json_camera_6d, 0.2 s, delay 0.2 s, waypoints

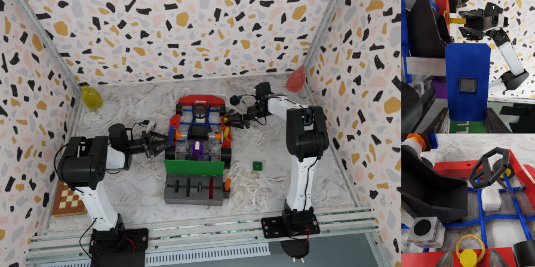R 111 -58 1015, -88 23 42, 6 -82 57, 38. L -127 32 927, 98 -14 13, 2 -58 -82, 36. Camera 910, -2 -54 -84
{"right": {"position": [0.111, -0.058, 1.015], "rotation": [-0.475, -0.520, -0.710, 0.056, -0.823, 0.566], "gripper": 0.038}, "left": {"position": [-0.127, 0.032, 0.927], "rotation": [-0.191, -0.804, 0.563, 0.020, -0.577, -0.817], "gripper": 0.036}}

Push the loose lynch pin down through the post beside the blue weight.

{"right": {"position": [0.109, -0.054, 1.021], "rotation": [-0.498, -0.503, -0.707, 0.050, -0.830, 0.555], "gripper": 0.038}, "left": {"position": [-0.128, 0.032, 0.926], "rotation": [-0.178, -0.802, 0.570, 0.016, -0.581, -0.814], "gripper": 0.026}}
